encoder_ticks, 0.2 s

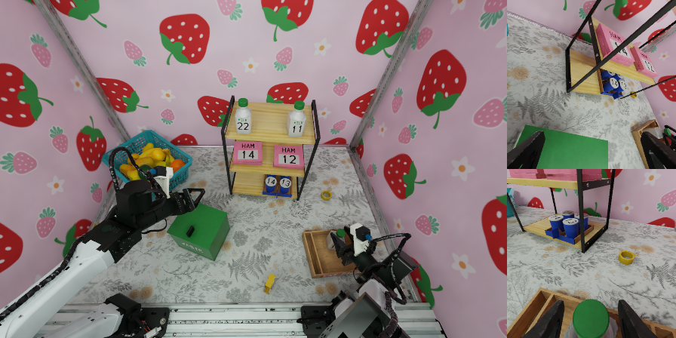R joints -53 57 6 12 -70 -38, 233 -351 101, 91 36 -21, 37 -93 1, 50. L joints -22 60 44 -11 12 -33, 312 134 227, 72 -54 -44, -23 -79 57, 91. Camera -52 -59 791, 63 0 -77, -1 -100 0
1448,2701,2111,2187,1251,1613,50,1795,2736,2550,1926,2189,1674,91

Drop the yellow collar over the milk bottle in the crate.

1373,2676,2183,1825,1184,1343,51,1795,2736,2550,1926,2189,1674,91
